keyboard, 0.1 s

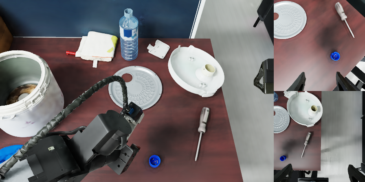R 307 404 276, -1 90 44, 100 1 0, 93. L -18 566 199, 43 79 44, 77 -6 -64, 55. Camera 700, 1 85 53, 100 -1 0

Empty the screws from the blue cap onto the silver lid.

L> d11 f18 s6 i1 e2 x1
